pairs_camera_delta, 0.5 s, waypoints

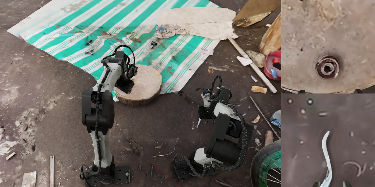R 342 107 931, -1 18 98, 100 -6 2, 25. L -82 -23 935, 13 41 90, 81 48 -33, 53. Camera 878, -2 -55 -83

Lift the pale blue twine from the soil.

R: position x=+0 y=+6 z=+8 rotation rx=+0.2 ry=+0.1 rz=+0.0 grip=-1 | L: position x=+4 y=-5 z=+15 rotation rx=+0.1 ry=-0.1 rz=+0.1 grip=-1
